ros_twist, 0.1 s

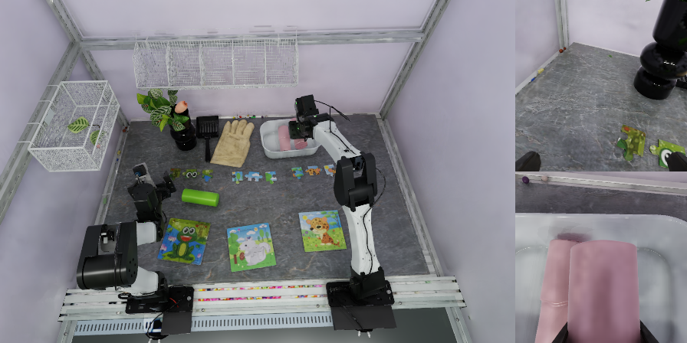R 591 -167 95, 57 9 -81, 11 -99 -3, 38. L 379 362 114, 93 23 -30, 27 -96 10, 92. Camera -144 12 970, 53 -1 -85, -3 -100 0

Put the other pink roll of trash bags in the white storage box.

right_twist: {linear: {x: -0.001, y: 0.004, z: -0.045}, angular: {x: 0.00, y: 0.00, z: 0.00}}
right_gripper: {position: 0.028}
left_twist: {linear: {x: 0.000, y: 0.000, z: 0.000}, angular: {x: 0.00, y: 0.00, z: 0.00}}
left_gripper: {position: 0.092}
